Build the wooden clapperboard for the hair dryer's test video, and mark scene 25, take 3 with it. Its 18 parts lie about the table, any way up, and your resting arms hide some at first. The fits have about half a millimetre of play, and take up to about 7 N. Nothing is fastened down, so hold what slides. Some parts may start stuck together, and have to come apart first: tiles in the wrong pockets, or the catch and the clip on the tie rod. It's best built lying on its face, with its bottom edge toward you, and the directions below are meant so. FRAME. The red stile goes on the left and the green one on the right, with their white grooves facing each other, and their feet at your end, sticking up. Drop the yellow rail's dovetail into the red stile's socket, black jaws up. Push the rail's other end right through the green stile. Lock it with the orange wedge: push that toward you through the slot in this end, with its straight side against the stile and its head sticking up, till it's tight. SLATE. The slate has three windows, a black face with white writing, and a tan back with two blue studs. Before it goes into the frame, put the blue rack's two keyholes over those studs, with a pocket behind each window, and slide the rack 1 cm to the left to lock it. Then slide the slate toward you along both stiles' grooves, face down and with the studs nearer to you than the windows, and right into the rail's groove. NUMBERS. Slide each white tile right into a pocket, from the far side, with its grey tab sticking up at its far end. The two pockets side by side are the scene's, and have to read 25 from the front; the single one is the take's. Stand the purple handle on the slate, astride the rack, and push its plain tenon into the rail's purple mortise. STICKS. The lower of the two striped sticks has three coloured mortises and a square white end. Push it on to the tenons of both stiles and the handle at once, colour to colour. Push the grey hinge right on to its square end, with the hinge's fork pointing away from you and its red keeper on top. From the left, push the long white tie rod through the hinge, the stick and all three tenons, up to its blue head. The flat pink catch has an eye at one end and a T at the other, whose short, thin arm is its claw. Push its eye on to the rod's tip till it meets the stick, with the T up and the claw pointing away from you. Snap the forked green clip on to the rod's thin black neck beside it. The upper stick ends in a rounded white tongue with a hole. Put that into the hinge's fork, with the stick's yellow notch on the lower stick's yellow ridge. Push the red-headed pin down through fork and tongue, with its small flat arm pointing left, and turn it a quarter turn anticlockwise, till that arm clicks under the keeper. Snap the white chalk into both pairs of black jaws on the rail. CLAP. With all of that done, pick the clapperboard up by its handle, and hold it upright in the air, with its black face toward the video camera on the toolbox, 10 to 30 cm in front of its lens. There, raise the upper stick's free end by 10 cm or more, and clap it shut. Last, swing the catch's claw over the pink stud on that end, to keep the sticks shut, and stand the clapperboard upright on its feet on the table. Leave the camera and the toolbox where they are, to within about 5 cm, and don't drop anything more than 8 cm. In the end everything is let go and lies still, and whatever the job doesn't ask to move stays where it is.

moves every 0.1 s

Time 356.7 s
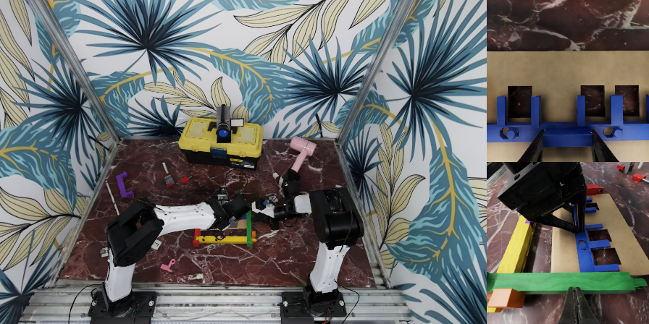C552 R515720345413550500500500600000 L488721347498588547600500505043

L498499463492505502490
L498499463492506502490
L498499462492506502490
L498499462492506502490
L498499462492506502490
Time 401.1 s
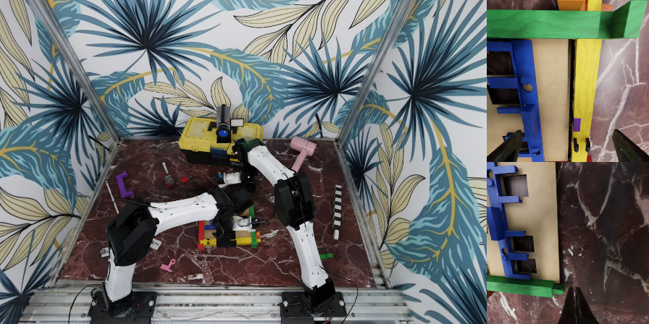C552 R505711368485598484496515599000 L493716328506600500506500400088

R505500502 L497489507501502503500
R502501500 L496490504
L497491503
L499490504
L499490504
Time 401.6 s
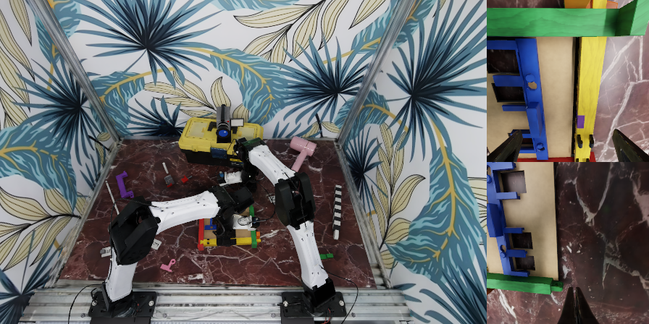C552 R506711368485598484496515599000 L492715329504600500505500400088

L500492504
L499495502
L499497501
L500497501
L501497501
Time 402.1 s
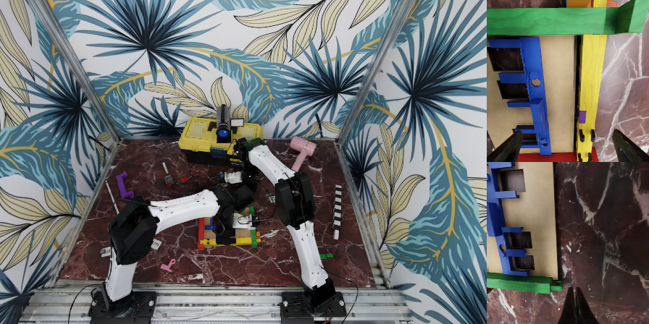C552 R507711369485598484496515599000 L492714330503600501504501400088

L502498501
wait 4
L501505501
L500510501500499499500
L499511501
L498515500
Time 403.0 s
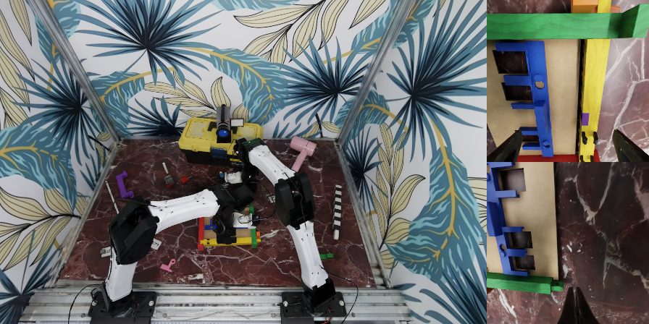C552 R507711368486598484496516599000 L493714331505600502504502400088

L498517498
L498519497
L498520497
L498521497
L497522496498499502500
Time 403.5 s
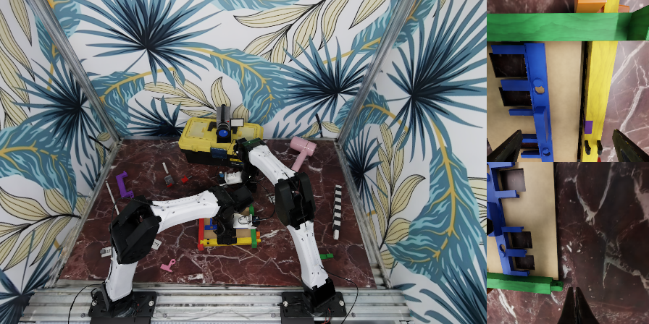C552 R507711368485598484496515599000 L493717331506600502504502400088

L497520496498499502500
L497517496
L497514496
L496513496
L496513496498499502500
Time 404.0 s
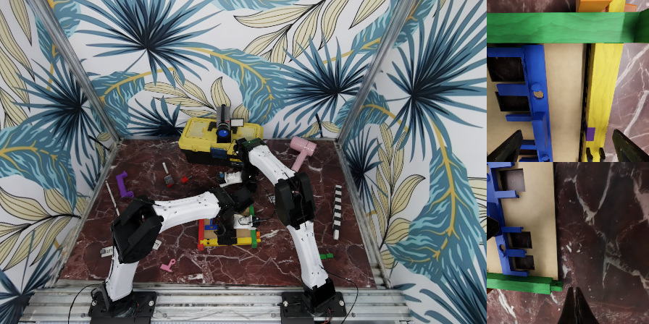C552 R507711369485598484496515599000 L493718331506600502504502400088

L496513495498500502500
L496511496498500502500
L498506497
L500502499
hold
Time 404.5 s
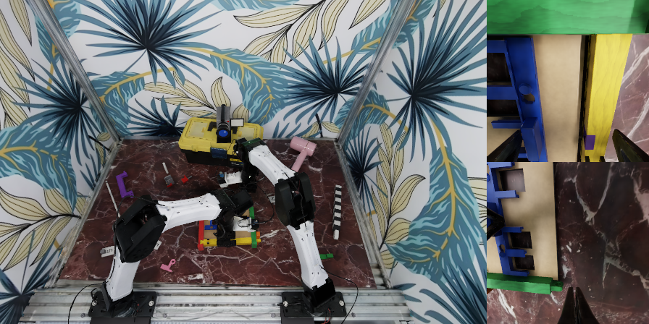C552 R507711369485598484496515599000 L492721330504600501504501400088

hold
hold
L500500499499499500473
L500500499499499500473
L500500499499500500485
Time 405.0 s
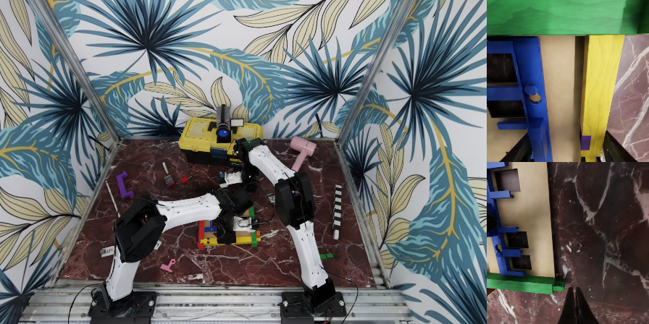C552 R507711369485598484496515599000 L492721330504600500505500400065

hold
hold
hold
L499500500500500500506
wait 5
R508499500502508499540 L499499500500500500517
R515498500503516498540 L499499500500500501517
